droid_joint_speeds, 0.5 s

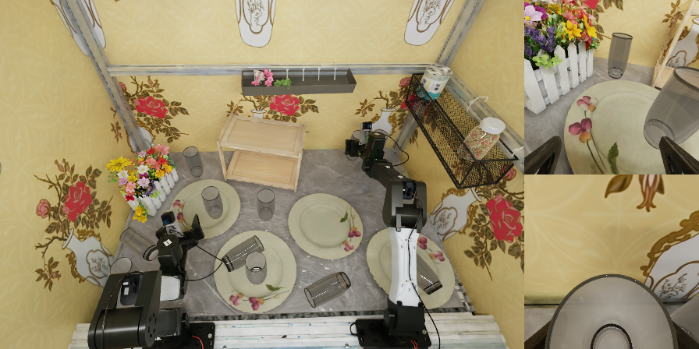R joints -5 148 117 11 -5 -2, 709 -356 94, 94 0 -35, 0 -100 0, 82. L joints 3 78 4 61 -2 -10, 327 331 104, 97 10 -22, 13 -98 14, 91. Camera -125 61 887, 64 0 -77, -2 -100 -1

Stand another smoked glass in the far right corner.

[-0.01, -0.38, -0.61, 0.21, -0.01, 0.00, 0.08, 0.00, 0.00, 0.00, 0.00, 0.00, 0.00, 0.00]
